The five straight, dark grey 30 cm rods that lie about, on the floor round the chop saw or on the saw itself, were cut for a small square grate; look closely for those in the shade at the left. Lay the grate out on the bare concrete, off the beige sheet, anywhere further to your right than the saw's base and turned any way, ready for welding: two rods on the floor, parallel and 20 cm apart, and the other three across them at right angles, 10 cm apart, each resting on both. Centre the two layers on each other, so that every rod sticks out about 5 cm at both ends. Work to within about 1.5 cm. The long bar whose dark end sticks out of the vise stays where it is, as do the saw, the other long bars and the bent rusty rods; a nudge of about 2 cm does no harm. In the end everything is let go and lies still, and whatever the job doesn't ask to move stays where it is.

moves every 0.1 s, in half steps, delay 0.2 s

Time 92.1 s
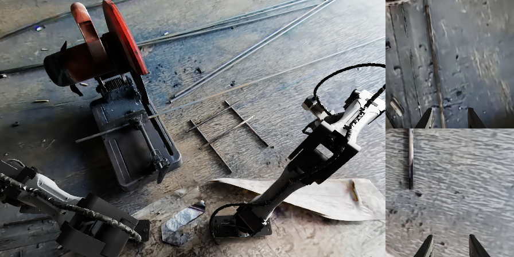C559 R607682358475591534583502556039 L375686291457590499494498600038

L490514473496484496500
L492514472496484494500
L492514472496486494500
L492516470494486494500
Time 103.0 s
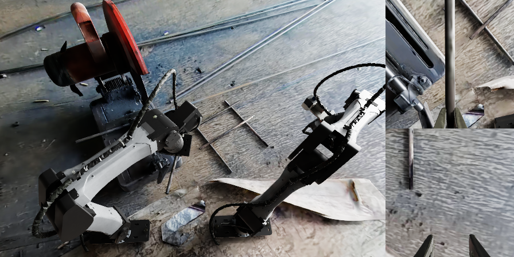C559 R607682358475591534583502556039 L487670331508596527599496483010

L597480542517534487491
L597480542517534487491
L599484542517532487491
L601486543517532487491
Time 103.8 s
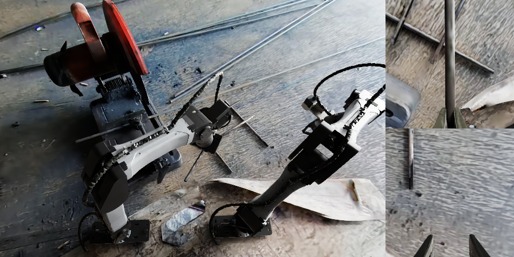C559 R607682358475591534583502556039 L512680340516596524588498453010

L601492539517532485491
L601494537517532485491
L599492540517530485491
L601494537517530485491
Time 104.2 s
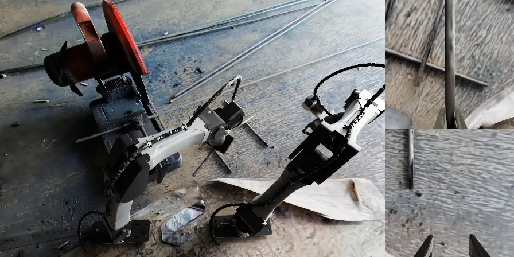C559 R607682358475591534583502556039 L523687344519595523581499441010

L599494536517532483491
L596492534517530483491
L578480527515524483491
L572474525515520483491
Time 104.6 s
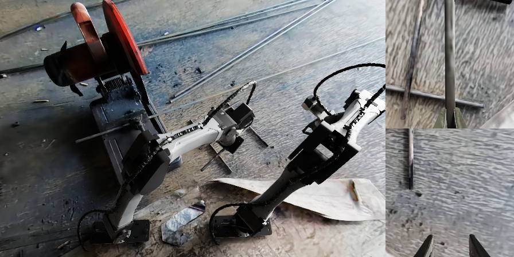C559 R607682358475591534583502556039 L534694348522595522572499431010

L566468524513518483491
L566468524513518483491
L562470522513516483491
L555470516511514485491
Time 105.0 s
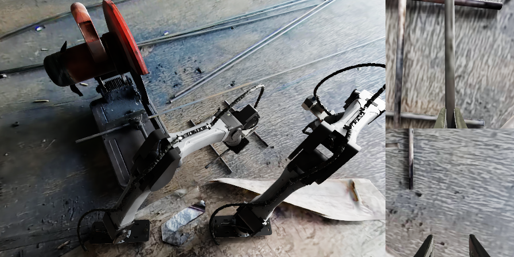C559 R607682358475591534583502556039 L540699350525594521566499425010

L551466517511512485491
L549462517511512485491
L547462515511510485491
L547462515511510485491
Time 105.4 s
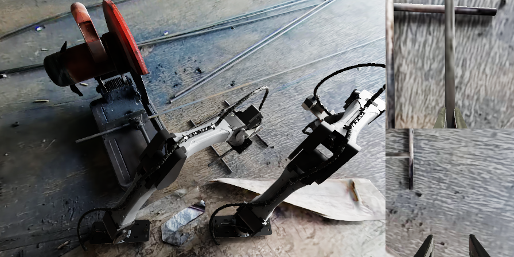C559 R607682358475591534583502556039 L544701351527594520562499421010

L545462515511510485491
L541460513511508485491
L537456512511506485491
L535454512511504485491
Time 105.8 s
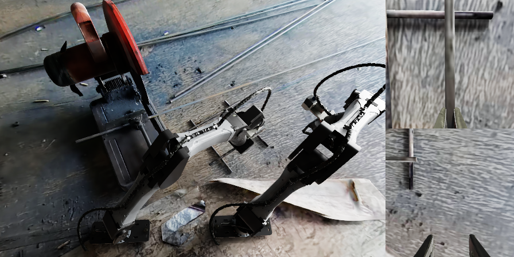C559 R607682358475591534583502556039 L546703352527594520559500419010

L535452514509504483491
L535452514509504485491
L535452514511504485491
L529458512509502487491
L516474505505502492491
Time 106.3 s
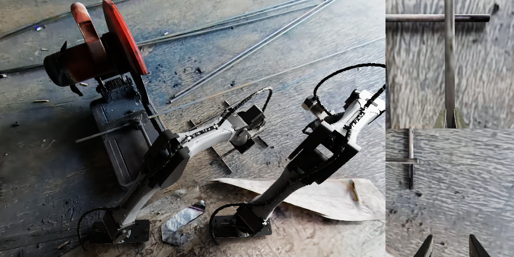C559 R607682358475591534583502556039 L548702353530593520558499418010

L506484502
L502486502
L502486504
L502488504
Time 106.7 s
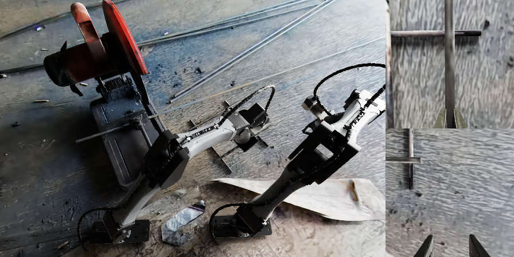C559 R607682358475591534583502556039 L551699353533592522557499418010

L502488502
L500488502
L500490502
L500490502
L500490502
L500490502
L500490500
L500490500
L500492500
L500492502
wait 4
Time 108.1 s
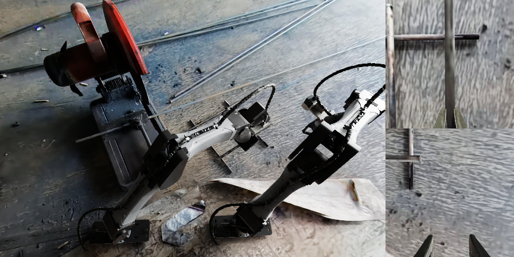C559 R607682358475591534583502556039 L551697354534591523557499418010

L500522498
L502540500
L502552498
L496558496
L496558496
L498556496
L500556496
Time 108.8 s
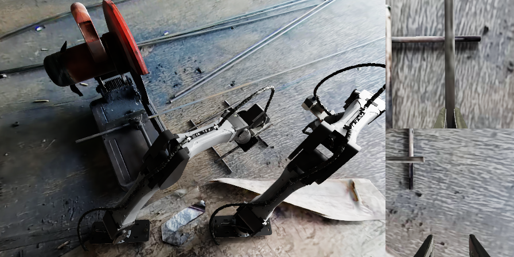C559 R607682358475591534583502556039 L552700354536590524557499418010

L498564494496500506491
L495570490495500508491
L493576488495500508491
L493578488493500511491
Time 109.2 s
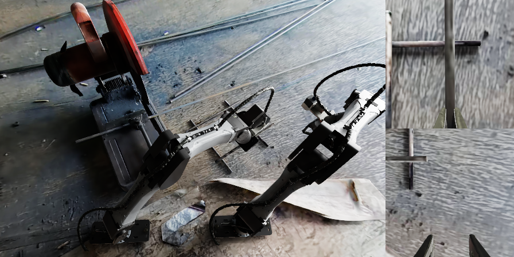C559 R607682358475591534583502556039 L553700355538589525557499418010

L493576488493500511491
L493570488493500511491
L491570489493500511491
L491572487493500511491
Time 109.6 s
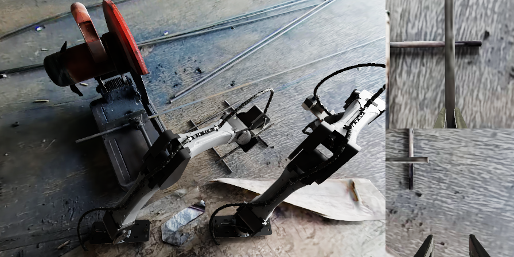C559 R607682358475591534583502556039 L554701355539589526557499418010

L491572487493500513491
L489566487493500513491
L489546489493500511491
L492518497
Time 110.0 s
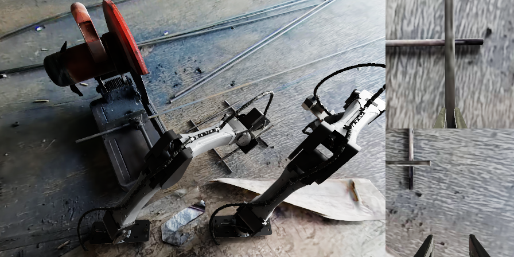C559 R607682358475591534583502556039 L554706354537590525556499417010

L496494502
L496490502
L496490502
L496490502
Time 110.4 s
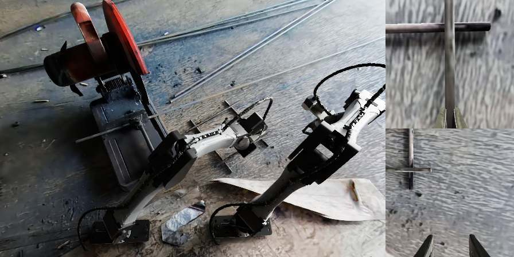C559 R607682358475591534583502556039 L553711353534591522556499417010

L498490502
L500490502
L502488502
L504488504
L502488504
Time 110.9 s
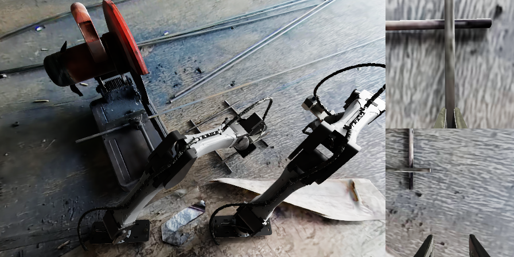C559 R607682358475591534583502556039 L552712353533592522556499417010

L504490504
L504490504
L504492502
L502492502
L502496502
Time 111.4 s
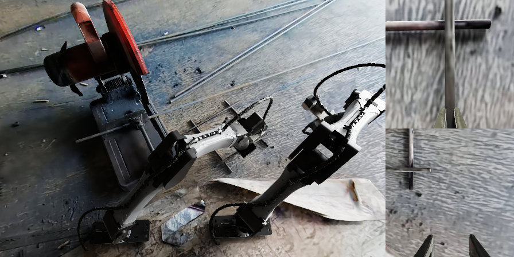C559 R607682358475591534583502556039 L552711353533592522556499417010

L502496502
L502494502502500498529
L502494502502500498529
L502484502502500498522
L500478500
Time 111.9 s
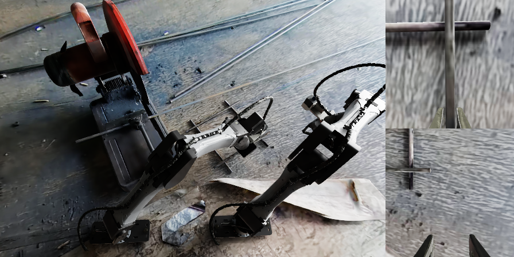C559 R607682358475591534583502556039 L553711353534592522556499417026

L496464496
L489454493
L475448484496498504500
L464448476496498506500
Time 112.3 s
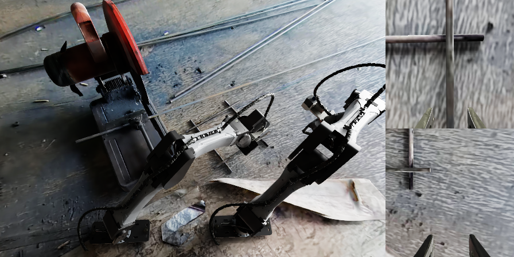C559 R607682358475591534583502556039 L554706354536590524556499417038

L445446464495500508500
L429450453493500511500
L418456445491500515500
L418458443491500515500
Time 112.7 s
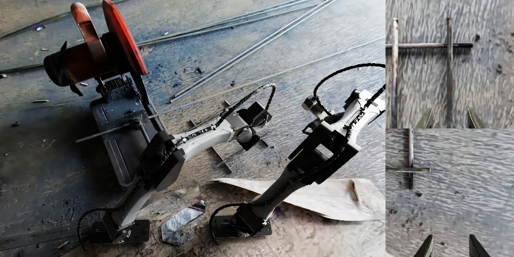C559 R607682358475591534583502556039 L552692352540588526557499418038

L420458445491500515500
L418462445491500515500
L437490458491500515500
L456518471489500515500
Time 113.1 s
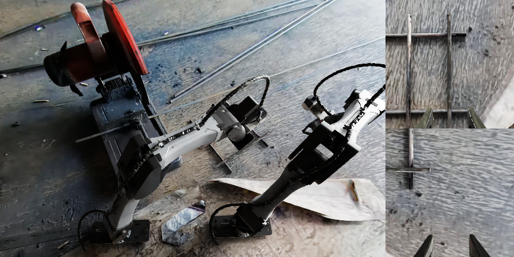C559 R607682358475591534583502556039 L542677346540588527557499418038

L473544482489500517500
L477556485487500517500
L481556485489500517500
L481554487489500517500
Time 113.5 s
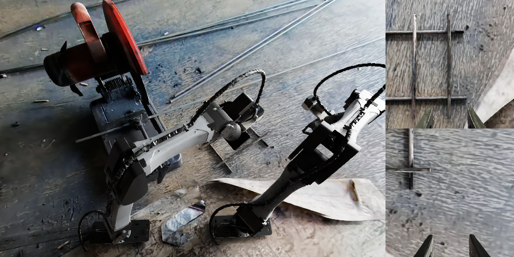C559 R607682358475591534583502556039 L538670343541587527557499418038

L485546489491500515500
L492536495495500510500
L496528498496500506500
L498518498
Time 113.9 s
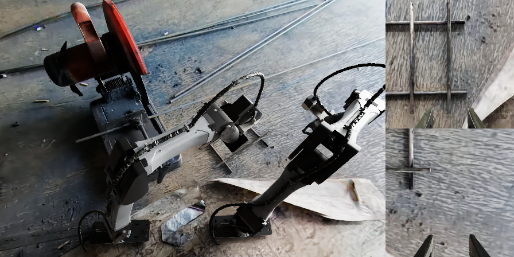C559 R607682358475591534583502556039 L536674342537590524557499418038

L500506502
hold
L502498502
L502496502
